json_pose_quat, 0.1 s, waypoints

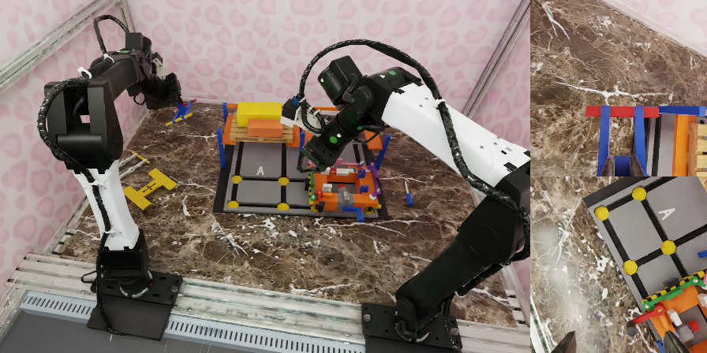R 239 -51 246, 15 46 -88, 93 -36 -4, 60. L 472 334 197, 61 -22 -76, 20 -88 42, 11. Camera -278 -32 746, 67 10 -74, 15 -99 0
{"right": {"position": [0.239, -0.051, 0.246], "rotation": [0.154, -0.802, -0.543, -0.195], "gripper": 0.060}, "left": {"position": [0.472, 0.334, 0.197], "rotation": [0.174, 0.924, 0.166, 0.296], "gripper": 0.011}}

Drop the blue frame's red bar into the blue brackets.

{"right": {"position": [0.235, -0.040, 0.251], "rotation": [0.166, -0.790, -0.556, -0.199], "gripper": 0.062}, "left": {"position": [0.415, 0.290, 0.232], "rotation": [0.237, 0.920, 0.200, 0.240], "gripper": 0.000}}
